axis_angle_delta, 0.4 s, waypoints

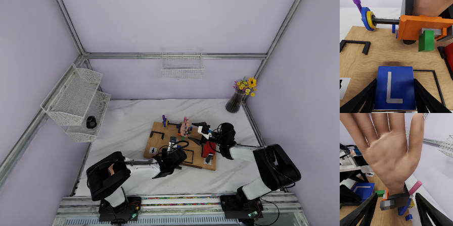R 326 -70 178, 38 92 -10, 87 -32 37, 74. L 262 28 71, 76 -21 -62, -20 -98 8, 70. Camera -119 71 883, 63 -2 -77, -2 -100 1

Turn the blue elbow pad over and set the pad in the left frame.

right position: 0.0 0.0 0.0; rotation: 0.34 -0.94 0.04 0.1; gripper: 7.3
left position: -0.2 0.2 -1.3; rotation: 0.65 0.70 -0.30 1.6; gripper: 2.9
